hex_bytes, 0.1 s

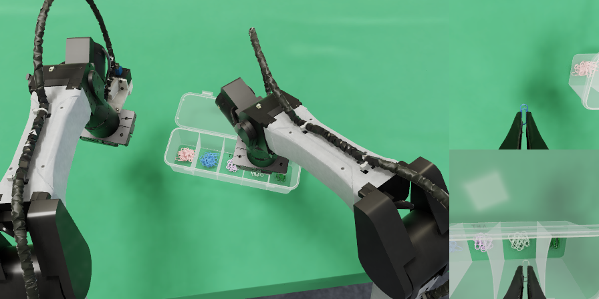R 75 733 291, 7 99 11, 98 -5 -22, 7. L -210 689 332, 4 99 14, 98 -1 -21, 7. Camera 797, 0 91 41, 100 0 0

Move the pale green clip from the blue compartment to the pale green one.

8027EC84D80F80780DFFF800800800800800800FFF
